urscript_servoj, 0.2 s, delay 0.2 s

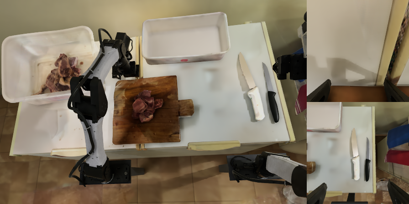R joints -13 78 99 -83 -7 -12, 280 -353 323, 49 1 -87, 2 -100 0, 92. L joints -12 138 113 -67 1 -11, 444 215 19, -3 1 -100, -1 -100 -1, 80. Camera 3 -15 901, 32 12 -94, -3 -99 -14
servoj([-0.2295, 1.3531, 1.7283, -1.4549, -0.1152, -0.2097]) # right
rq_move(0) # right
servoj([-0.2130, 2.4036, 1.9687, -1.1760, 0.0125, -0.1970]) # left
rq_move(32) # left

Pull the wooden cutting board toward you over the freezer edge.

servoj([-0.2911, 2.3201, 1.7742, -1.1265, 0.0265, -0.2543]) # left
